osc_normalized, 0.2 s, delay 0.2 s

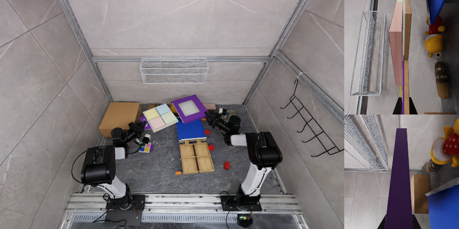R 469 -160 196, 68 74 2, 2 0 -100, 23. L 396 232 193, 75 -67 -1, -1 1 -100, 4. Camera -122 54 892, 65 1 -76, 1 -100 0

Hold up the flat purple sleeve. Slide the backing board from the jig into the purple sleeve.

[0.000, 0.000, 0.000, -0.001, 0.000, 0.007, 1.00, 0.000, 0.000, 0.000, 0.000, 0.000, 0.000, 1.00]
